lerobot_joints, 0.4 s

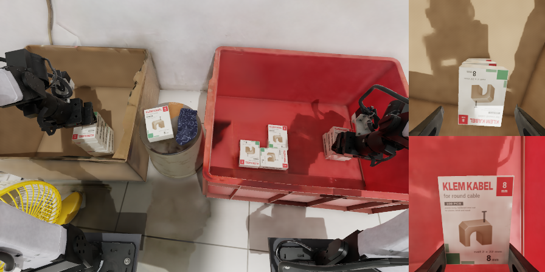R joints -31 118 53 -11 -4 -20, 314 -432 84, 24 -5 -97, -18 -98 0, 65. L joints 19 104 59 -32 3 8, 342 373 178, 25 4 -97, 19 -98 1, 83. Camera 46 6 730, 43 1 -90, 3 -100 0
{"right_j1.pos": -31.1, "right_j2.pos": 118.5, "right_j3.pos": 52.9, "right_j4.pos": -11.4, "right_j5.pos": -4.4, "right_j6.pos": -20.3, "right_grip.pos": 71, "left_j1.pos": 19.4, "left_j2.pos": 104.0, "left_j3.pos": 59.4, "left_j4.pos": -31.6, "left_j5.pos": 2.8, "left_j6.pos": 7.9, "left_grip.pos": 91}

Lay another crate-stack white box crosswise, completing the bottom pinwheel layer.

{"right_j1.pos": -31.1, "right_j2.pos": 108.4, "right_j3.pos": 56.2, "right_j4.pos": -23.2, "right_j5.pos": -6.2, "right_j6.pos": -27.9, "right_grip.pos": 58, "left_j1.pos": 19.4, "left_j2.pos": 104.0, "left_j3.pos": 59.4, "left_j4.pos": -31.6, "left_j5.pos": 2.8, "left_j6.pos": 7.9, "left_grip.pos": 91}
